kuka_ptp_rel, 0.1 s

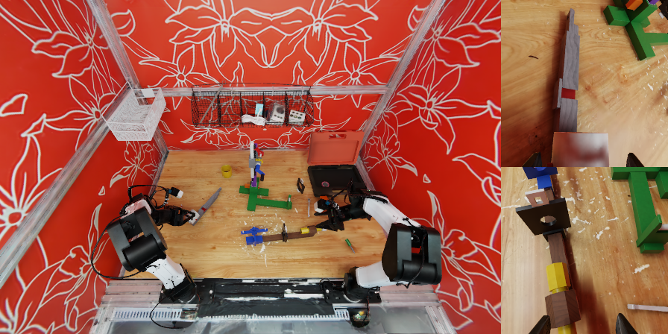R joints -7 84 50 -58 -47 -90, 240 -211 100, 9 73 -68, 99 -13 -2, 48. L joints 36 95 53 -51 51 56, 285 341 76, 42 -66 -62, -46 -75 48, 63. Camera -138 59 881, 65 1 -76, 0 -100 -1

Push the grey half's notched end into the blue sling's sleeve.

R: GRIP(47.9)
L: PTP_REL {A1 -0.66, A2 0.10, A3 -0.59, A4 1.38, A5 0.00, A6 -0.99}
L: GRIP(63.9)
